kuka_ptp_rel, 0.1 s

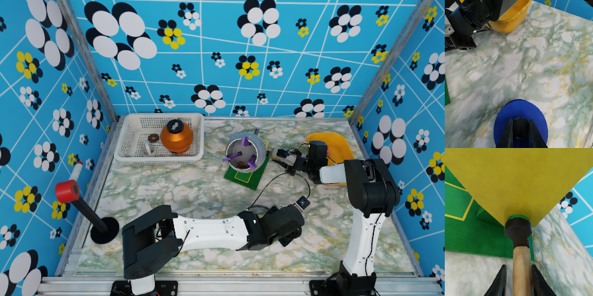R joints 4 122 62 27 -42 -56, 491 -160 42, 57 71 -41, 80 -37 48, 28. L joints -74 101 68 -9 -17 -12, 184 -143 127, 48 -59 -65, -80 -60 -4, 19. Camera -126 86 876, 62 -2 -78, -1 -100 2

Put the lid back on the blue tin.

R: GRIP(27.6)
L: PTP_REL {A1 -0.03, A2 0.39, A3 -0.24, A4 0.65, A5 -0.01, A6 0.00}
L: GRIP(0.0)
